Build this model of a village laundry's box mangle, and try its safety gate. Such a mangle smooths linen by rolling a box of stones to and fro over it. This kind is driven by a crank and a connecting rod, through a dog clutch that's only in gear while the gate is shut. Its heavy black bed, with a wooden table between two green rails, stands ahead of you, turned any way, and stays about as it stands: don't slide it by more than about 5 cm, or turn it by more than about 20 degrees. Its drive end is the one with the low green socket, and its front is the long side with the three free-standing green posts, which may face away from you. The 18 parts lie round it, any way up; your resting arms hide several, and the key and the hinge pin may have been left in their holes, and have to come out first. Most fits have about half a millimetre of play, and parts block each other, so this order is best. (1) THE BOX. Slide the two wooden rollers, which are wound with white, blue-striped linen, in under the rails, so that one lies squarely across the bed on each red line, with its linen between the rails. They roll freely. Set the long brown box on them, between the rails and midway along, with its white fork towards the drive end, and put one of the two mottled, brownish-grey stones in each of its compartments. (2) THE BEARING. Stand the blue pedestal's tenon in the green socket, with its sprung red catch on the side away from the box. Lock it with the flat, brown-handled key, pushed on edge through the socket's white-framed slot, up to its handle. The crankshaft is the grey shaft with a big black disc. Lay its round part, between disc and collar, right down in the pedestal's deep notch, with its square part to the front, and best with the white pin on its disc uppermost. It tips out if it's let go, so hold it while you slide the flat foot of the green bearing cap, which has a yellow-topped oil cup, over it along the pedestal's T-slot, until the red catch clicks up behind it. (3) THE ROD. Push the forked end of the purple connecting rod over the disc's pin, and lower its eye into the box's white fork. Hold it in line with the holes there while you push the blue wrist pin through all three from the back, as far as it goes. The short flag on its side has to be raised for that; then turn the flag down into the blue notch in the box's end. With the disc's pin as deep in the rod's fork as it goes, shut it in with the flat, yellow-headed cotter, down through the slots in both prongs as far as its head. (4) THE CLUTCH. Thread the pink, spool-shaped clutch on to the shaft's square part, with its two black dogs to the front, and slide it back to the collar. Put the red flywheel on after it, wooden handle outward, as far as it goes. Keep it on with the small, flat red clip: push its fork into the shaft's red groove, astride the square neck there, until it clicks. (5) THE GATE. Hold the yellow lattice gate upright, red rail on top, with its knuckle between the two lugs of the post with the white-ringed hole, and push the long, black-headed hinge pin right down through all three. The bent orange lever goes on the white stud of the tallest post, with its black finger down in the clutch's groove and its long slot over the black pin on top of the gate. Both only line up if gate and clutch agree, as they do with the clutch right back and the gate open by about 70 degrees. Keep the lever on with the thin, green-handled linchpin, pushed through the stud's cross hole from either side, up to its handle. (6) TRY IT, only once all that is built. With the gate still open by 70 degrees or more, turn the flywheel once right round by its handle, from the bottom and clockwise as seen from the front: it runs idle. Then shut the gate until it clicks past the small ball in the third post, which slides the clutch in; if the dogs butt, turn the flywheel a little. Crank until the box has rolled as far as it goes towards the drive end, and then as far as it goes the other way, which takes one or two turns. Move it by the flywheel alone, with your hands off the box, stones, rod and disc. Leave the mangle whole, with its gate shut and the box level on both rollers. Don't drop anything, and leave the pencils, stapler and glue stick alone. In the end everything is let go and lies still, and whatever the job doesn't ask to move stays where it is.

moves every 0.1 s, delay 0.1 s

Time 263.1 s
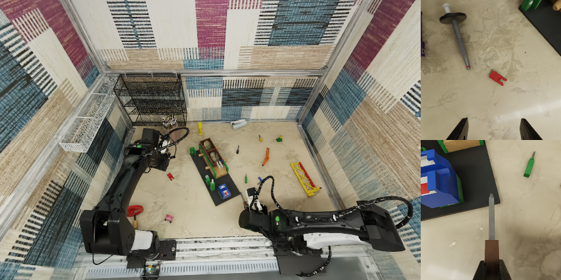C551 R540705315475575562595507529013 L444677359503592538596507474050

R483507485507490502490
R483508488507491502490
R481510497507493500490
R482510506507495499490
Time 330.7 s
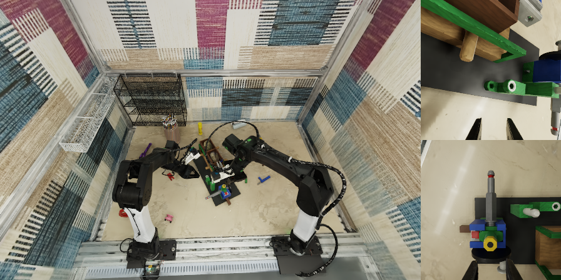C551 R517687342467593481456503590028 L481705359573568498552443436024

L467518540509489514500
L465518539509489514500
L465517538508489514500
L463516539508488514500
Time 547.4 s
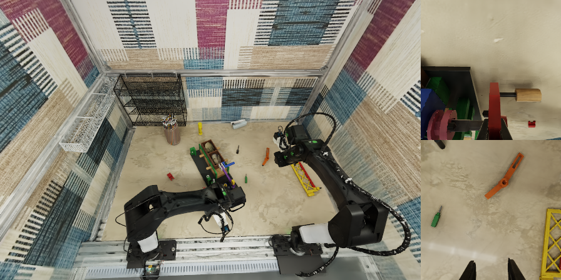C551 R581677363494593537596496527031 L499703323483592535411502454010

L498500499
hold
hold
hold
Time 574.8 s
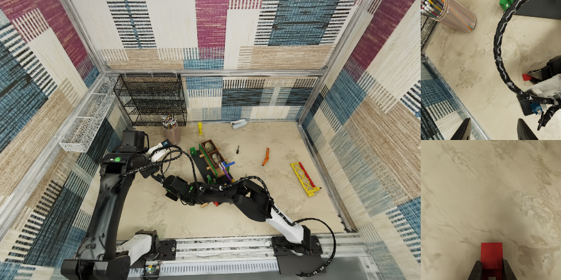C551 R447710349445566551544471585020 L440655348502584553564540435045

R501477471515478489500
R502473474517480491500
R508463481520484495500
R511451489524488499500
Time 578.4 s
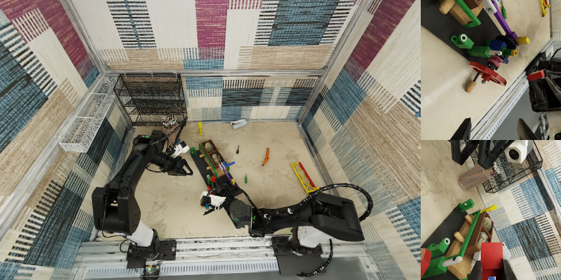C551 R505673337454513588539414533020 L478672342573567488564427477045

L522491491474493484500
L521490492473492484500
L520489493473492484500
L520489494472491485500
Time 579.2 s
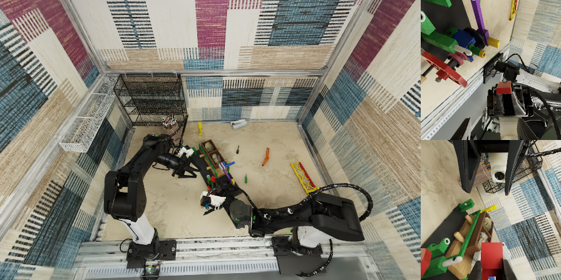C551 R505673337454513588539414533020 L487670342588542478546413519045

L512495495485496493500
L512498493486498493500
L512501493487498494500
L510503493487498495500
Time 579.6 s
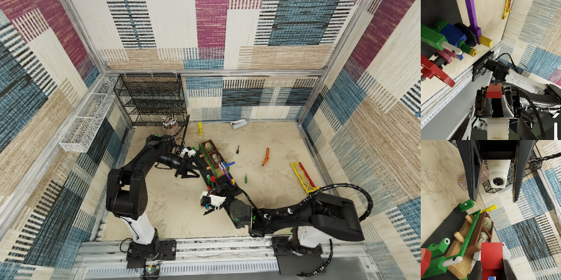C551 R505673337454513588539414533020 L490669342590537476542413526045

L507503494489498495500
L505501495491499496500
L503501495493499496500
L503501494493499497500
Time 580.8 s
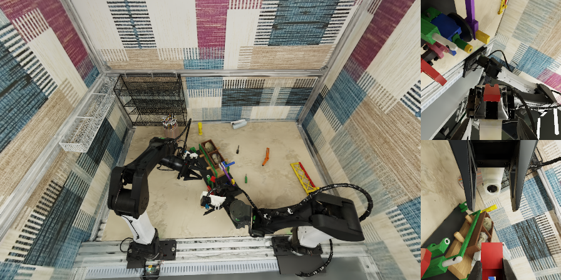C551 R505673337454513588539414533020 L492669341592531475538415535045

hold
hold
hold
L506503502502500499500
L513506504502499499500
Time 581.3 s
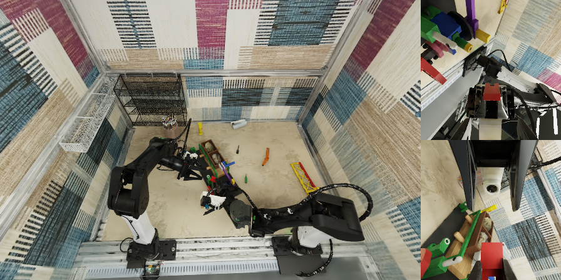C551 R505673337454513588539414533020 L492669341592531474538415535045

L518508503
L518505503503499498500
L513499504505498498500
L511494505506498498500
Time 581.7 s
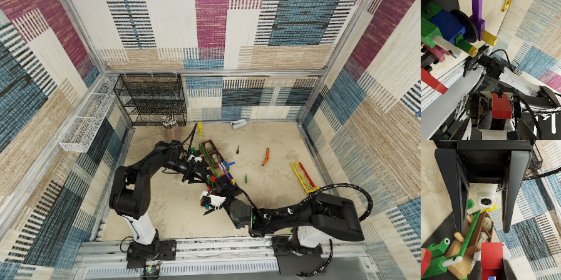C551 R505673337454513588539414533020 L497674339591530472539416537045

L509493504505498498500
L510493503505499498500
L507494503504499498500
L506494501504499498500
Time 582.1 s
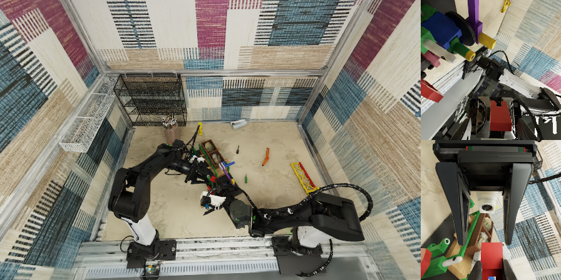C551 R505673337454513588539414533020 L500675339591530472539416537045

L505493499504499499500
L506493496504500499500
L504492498505500499500
L502493501505499499500
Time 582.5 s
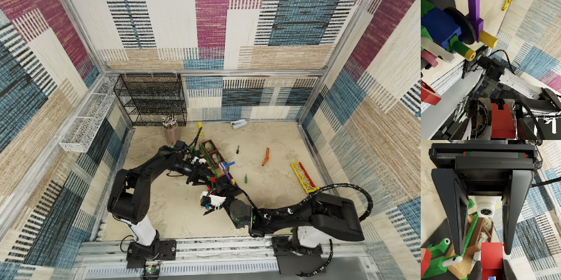C551 R505673337454513588539414533020 L502675337591530472539416537045

L501493503504499499500
L501493504504499499500
L500493504505499499500
L500493504505499499500
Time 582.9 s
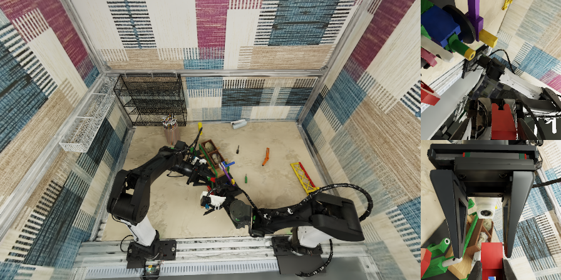C551 R505673337454513588539414533020 L502675337591530472539416537045

L500493503504499499500
L500495502503499499500
L500498502
hold
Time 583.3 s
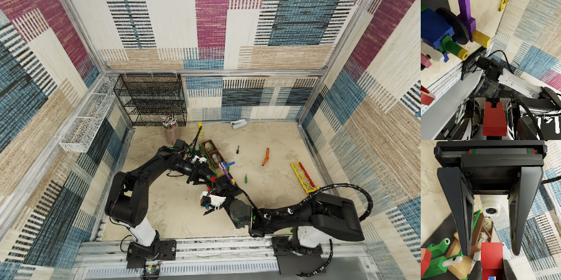C551 R505673337454513588539414533020 L502673338592530474538414534045

hold
hold
hold
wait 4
L500501500500500500460
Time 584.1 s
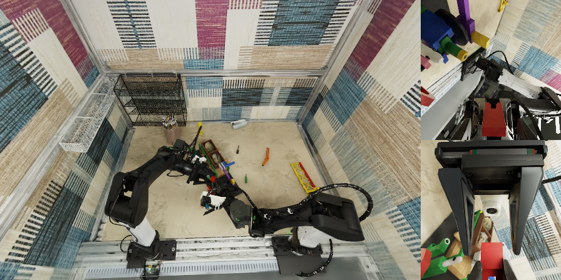C551 R505673337454513588539414533020 L502673338592530474538414534045

L500501500500500500460
L500500500500500500476
L500500500500500500481
L500500500500500500481
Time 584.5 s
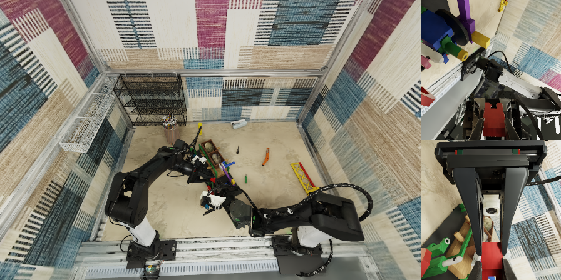C551 R505674337454513588539414533020 L502673338592530474538414534020

L500500500500500500481
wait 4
R500499500500499500514
R500500500500500500512
R501499500500500500508
hold
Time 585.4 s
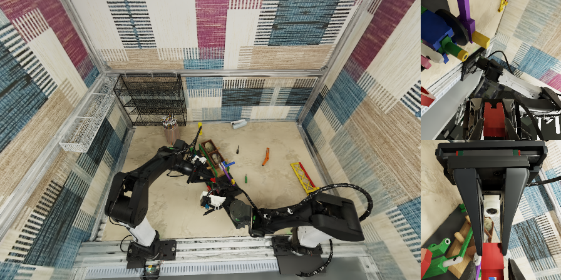C551 R505674337454513588539414533032 L502673338592530474538414534020

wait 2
R507500494500502500500
R511500489500503499500
R515502485500504498500
R513503491499504498500
R512504493499504498500
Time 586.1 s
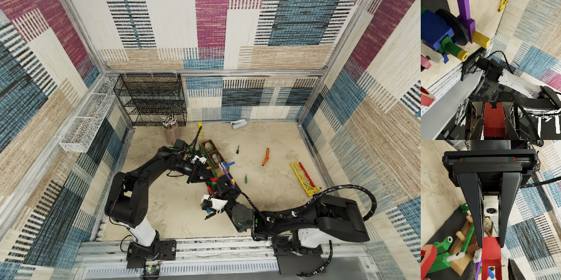C551 R507672332453512588539414533032 L502673338592530474538414534020

R510505494499503498500
R509504492
R508504492500501498500
R508503493
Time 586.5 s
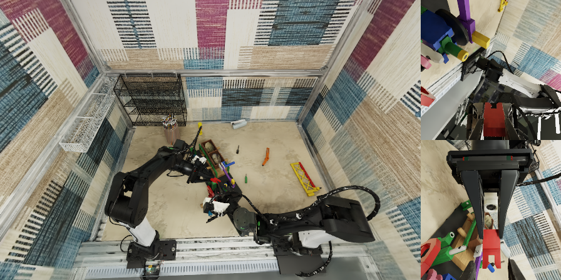C551 R508672330453512588539414533032 L502673338592530474538414534020

R507503492500501499500
R507503493
R506503496
R506504500
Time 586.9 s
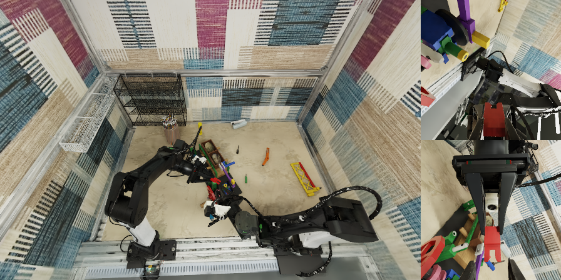C551 R509671327452512587539414533032 L502673338592530474538414534020

R505504501
R505504501
R505504501
R504504501
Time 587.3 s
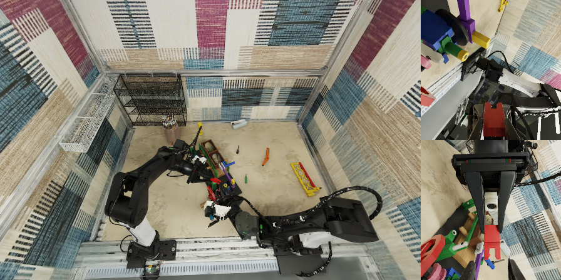C551 R509672327453512588539414533032 L502673338592530474538414534020

R503503500
hold
hold
hold
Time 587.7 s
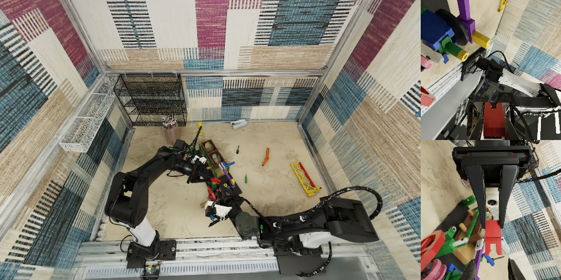C551 R510673327454513588539414532032 L502673338592530474538414534020

hold
R509504507497499492500
R518508514493500485500
R529508521490501480500
R533510524487502477500
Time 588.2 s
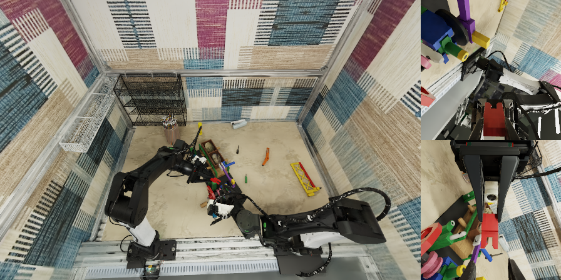C551 R516672331457519588533412535032 L502673338592530474538414534020

R523512516489500480500
R524511514487500481500 L496500496502501501490
R528509514486500482500 L492500492505503503490
R529502515486501485500 L490500489506503504490
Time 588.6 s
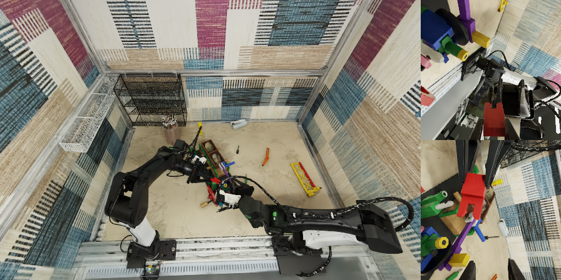C551 R525673337466535587519412543032 L502673337591530473538414533020

R532496517485503487500 L482500482511505507490
R532496516483503488500 L475498477516507509490
R527500512484502489500 L475500477515507509490
R529498511482503491500 L476502475515508509490
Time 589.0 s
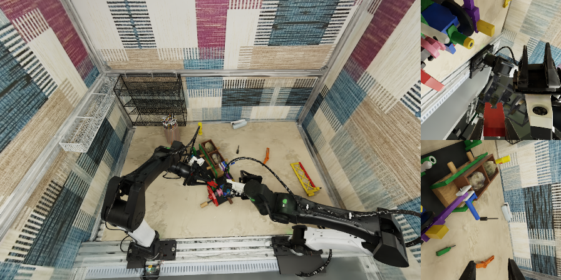C551 R536669345477549584515416553032 L497671332589538473543412521020

R530495510481503493500 L476504473515509510490
R527493510482503495500 L478504476514509509490
R530492509481505496500 L479504478515510510490
R531496506479505496500 L480506480516511510490
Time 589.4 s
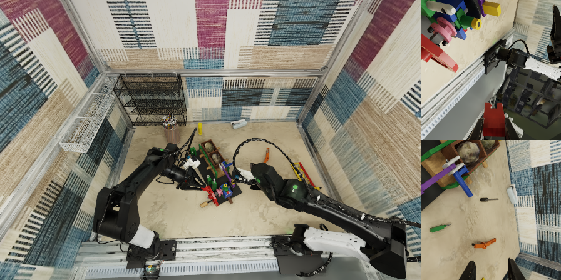C551 R546665350485561578517424563032 L492671325584547473550413504020

R525498503481504497500 L483507483513510509490
R529498503481505500500 L484509485515511510490
R531500503479506502500 L486511487517512510490
R533503507478508504500 L487513489519514511490
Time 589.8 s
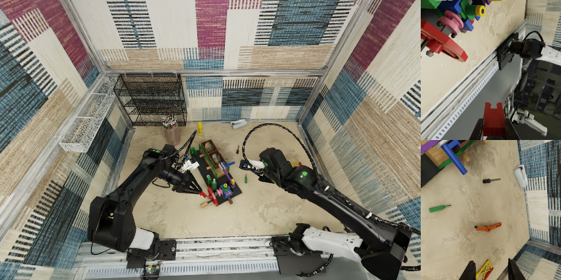C551 R557662353493573568524435572032 L488672321578556473555417487020

R532506510478509506500 L488514492520515512490
R526517510479507508500 L489514495520516512490
R524524512479507509500 L489515498520516512490
R513520508484503507500 L491512500516512510490
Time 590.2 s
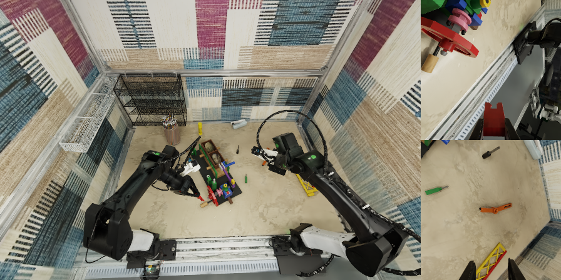C551 R570665359498584554541451577032 L486675319569567474558427465020

R511520509487503508500 L492511504517511509490
R513521511488504508500 L493511507518512509490
R513519511490504508500 L494510508516511508490
R516519511491504506500 L497512513517512509490
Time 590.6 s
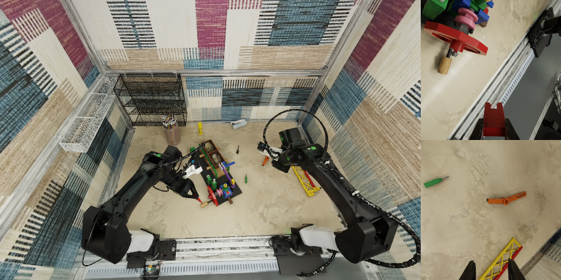C551 R577673362498590543551464578032 L484677319562575476558436450020

R514515509492503505500 L500514519520514510490
R508509507495501504500 L506518527522516510490
R503506505497499503500 L511520535523516511490
R497500503499497503500 L508515532518511508490
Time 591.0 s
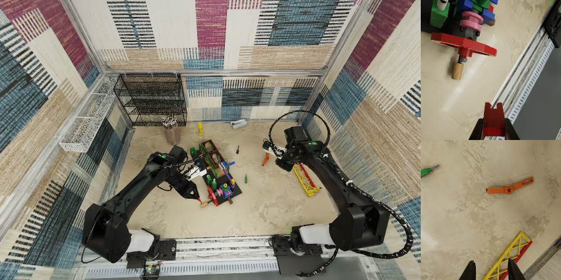C551 R582677363499593537556470577032 L486682321552583479554449433020

R496499503499497503500 L510514530517509507490
R495499503499497503500 L511513527515508505490
R496499503499497502500 L513514526514508505490
R497499503 L513513525513507505490
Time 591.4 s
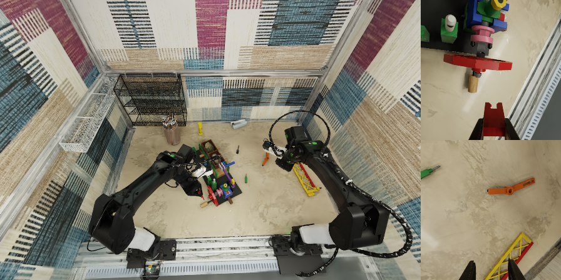C551 R581677364497593537556471578032 L489687326546587484550459424020

R498499502 L509508523511505504490
L507506518509504503490
L506506514507504502490
R501501498 L506507511505504502490
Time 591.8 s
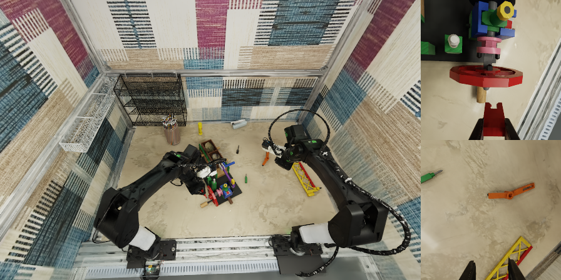C551 R580677364495593537554471579032 L491690329544589486548464420020

R501501498 L506509509504503503490
L505510508503503503490
L505510507503503503490
L504508507503502503490
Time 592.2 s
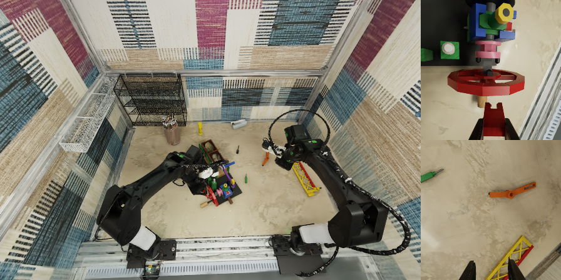C551 R580677364495593536554472579032 L493692329543589485546465419020

L502506507504502502490
L501504507504501502490
L500504507503501502490
L500504506503501502490
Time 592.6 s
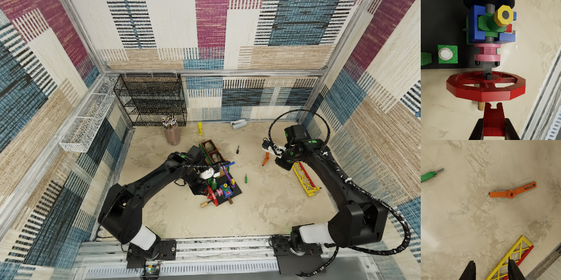C551 R580677364495593536554472579032 L493692329542589485545465418020

L499504506503501502490
L500504505502501502490
L500503504
L500501503
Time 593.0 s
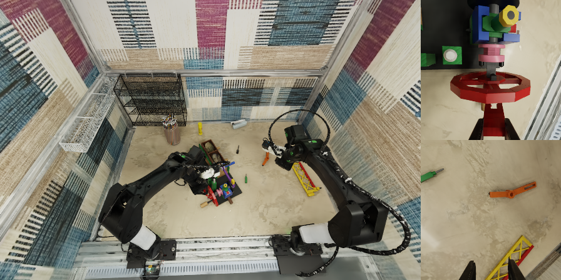C551 R580677364495593536554472579032 L493693330541590486545467417020

L501499502
L501497502
L501497502
L501497501
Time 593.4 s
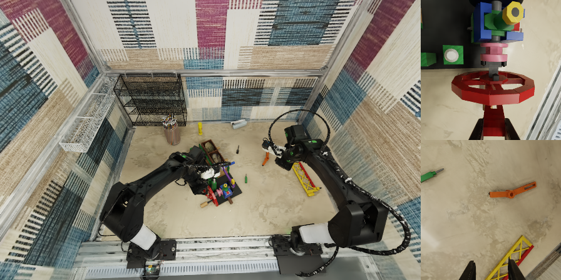C551 R580677364495593536554472579032 L493694331540591487545468417020

L501498501
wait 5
L501501500
L501503501500499500490
L501505500
L501506499
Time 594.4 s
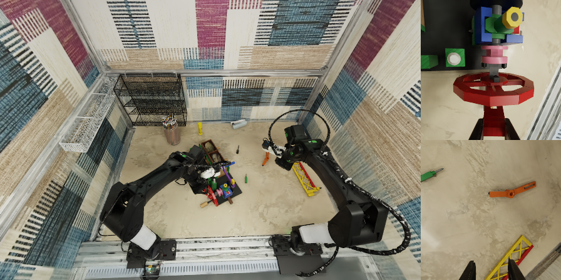C551 R581677364495593536554472579032 L493693331540591487545468416020

L501506499
L500506498
L499506497
L498506496
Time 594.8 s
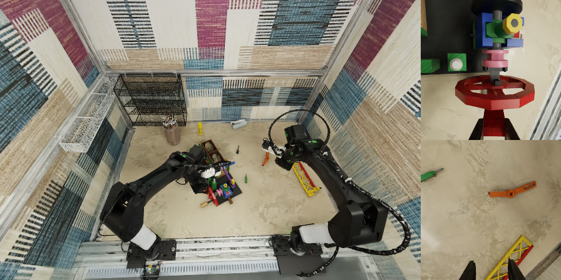C551 R581677364495593536554472579032 L494693332541590489544469416020

L498506496
L498506496
L499504498
L499502499
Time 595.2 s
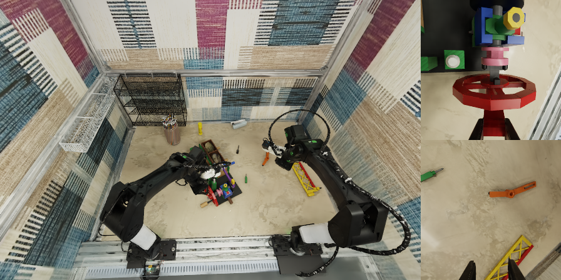C551 R581677364495593536554472579032 L494695331541591487545468417020

hold
hold
hold
hold
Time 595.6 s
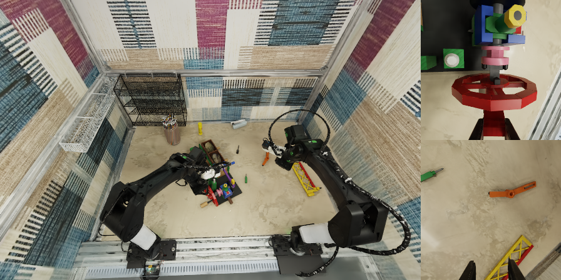C551 R581677364495593536554472579032 L494695331541591488545468417020

hold
L500501500
L501503500
L503503501
L505503502
L506503503
L505504503
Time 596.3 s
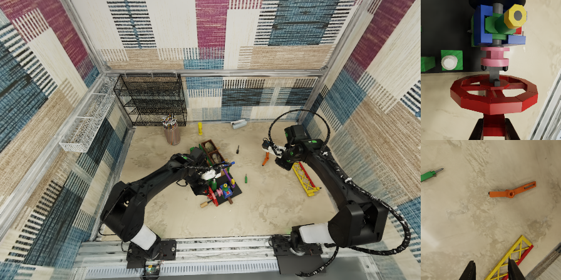C551 R581677364495593536554472579032 L494696331540591487545468417020

L504504501
L503505500
L502504500
L501503500
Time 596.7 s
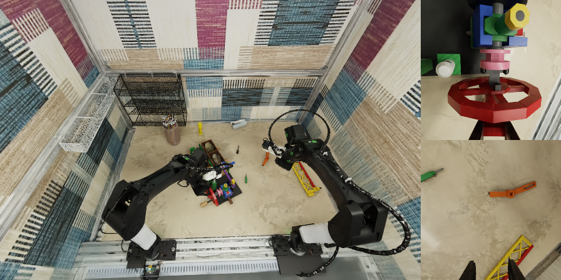C551 R581677364495593536554472579032 L495698330540591487545468417020

hold
hold
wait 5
L501499502
L501499502
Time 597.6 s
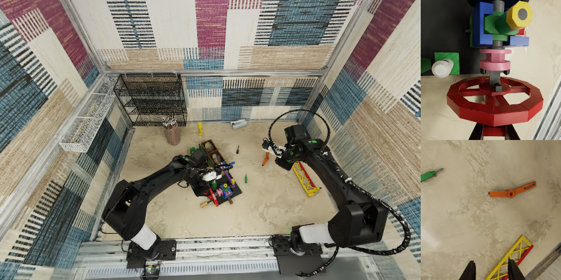C551 R581677364495593536554472579032 L495698330540591487546468417020

L501499502
L501498502
L499500500500500500490
L498502498499500501490
L497504496498500502490
L496506494497500503490
L495508493496500503490
L494509491496500504490
L494509492496500504490
L494507492496500504490
L494506492496500504490
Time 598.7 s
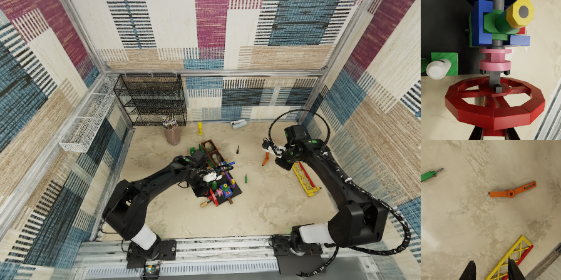C551 R581677364495593536554472579032 L495699330540591487545468417020

L494506492496500504490
L494506492496500504490
L494506493496500503490
L496505496497500502490
L498503499499500501490
L499502500
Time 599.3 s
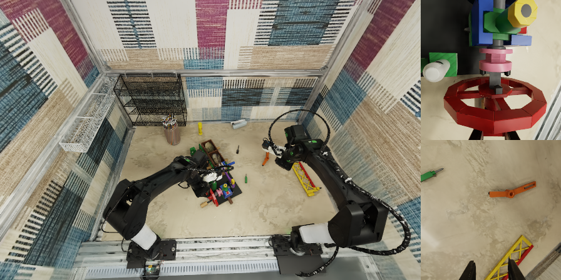C551 R581677364495593536554472579032 L495700330539591486546468417020

L500500500501500500490
L501499501
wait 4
L500499501502500500514
L500499501502500500514
L500499500501500500513
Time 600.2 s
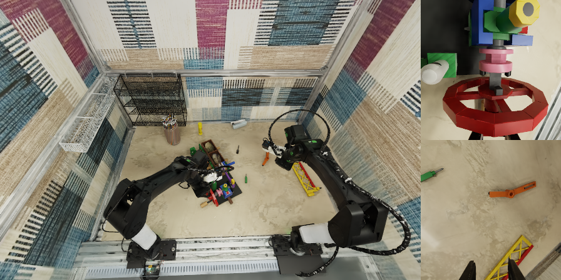C551 R581677364495593536555472579032 L495701330538592486546469417032

L501496501
L502496501
L502496501
L497490499499500499500
L491485497497500500500
L491478502498500499500
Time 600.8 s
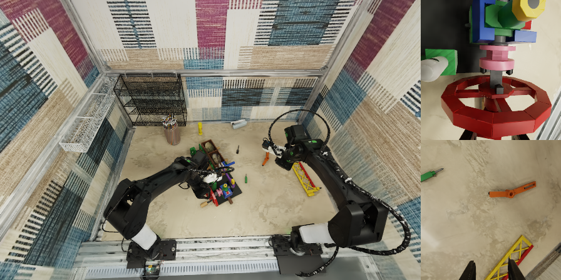C551 R581677364495593536555472579032 L494700329537592486546469417033

L493472507501500498500
L497477506501501497500
L499485501501501497500
L499492498
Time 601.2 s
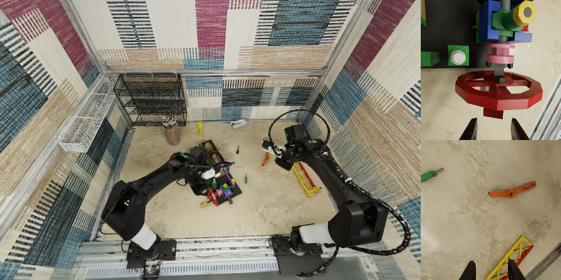C551 R581677364495593536555472579032 L493695331538592488547470417033

L499494498
L500494499
L500495499
L500495499
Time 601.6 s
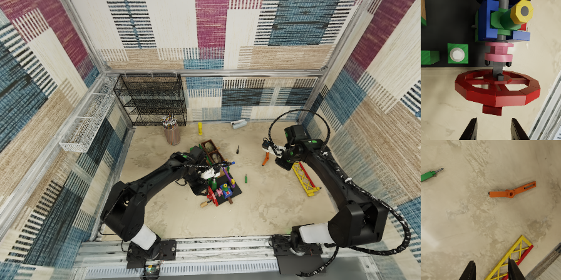C551 R581677364495593537555472579032 L492695331538592487547469418033

L501495500
L501496501
L501498501
L501499502
